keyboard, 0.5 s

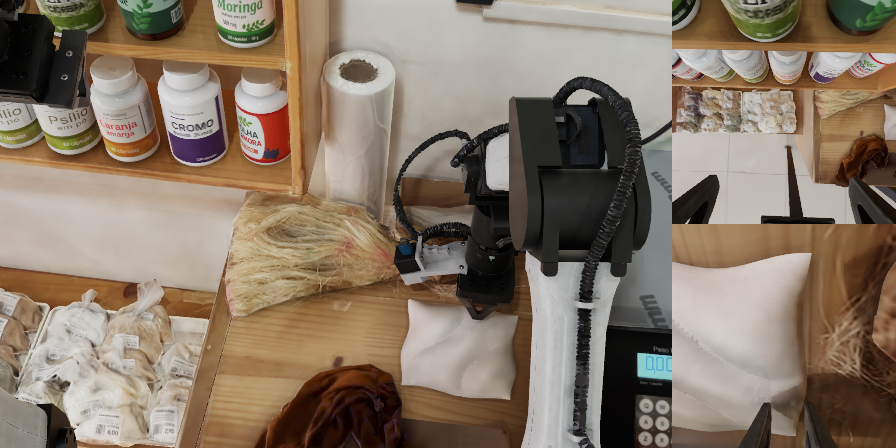R 187 845 587, 0 100 -4, 17 4 99, 23. L -276 455 550, 6 88 48, 99 0 -13, 94. Camera 871, 0 76 65, 100 0 0

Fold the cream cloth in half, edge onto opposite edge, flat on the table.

R> f2 x1
